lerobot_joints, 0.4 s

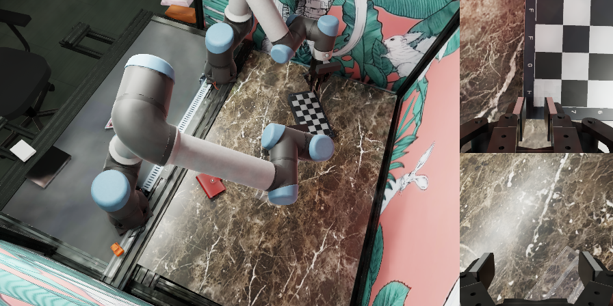R joints -218 -67 95 -97 -66 -112, 405 38 125, -46 26 -85, 73 65 -20, 71. L joints -127 -86 135 -147 -98 44, 430 426 72, 13 -16 -98, -77 -64 1, 18. Camera 488 -523 1135, -20 42 -89, 90 44 0
{"right_j1.pos": -217.9, "right_j2.pos": -66.8, "right_j3.pos": 94.5, "right_j4.pos": -96.5, "right_j5.pos": -65.9, "right_j6.pos": -111.6, "right_grip.pos": 83, "left_j1.pos": -127.1, "left_j2.pos": -86.4, "left_j3.pos": 134.6, "left_j4.pos": -146.6, "left_j5.pos": -98.5, "left_j6.pos": 43.6, "left_grip.pos": 21}

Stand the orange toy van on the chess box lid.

{"right_j1.pos": -219.6, "right_j2.pos": -70.3, "right_j3.pos": 99.4, "right_j4.pos": -96.9, "right_j5.pos": -66.8, "right_j6.pos": -114.8, "right_grip.pos": 82, "left_j1.pos": -126.8, "left_j2.pos": -88.6, "left_j3.pos": 133.3, "left_j4.pos": -143.0, "left_j5.pos": -98.5, "left_j6.pos": 44.0, "left_grip.pos": 40}
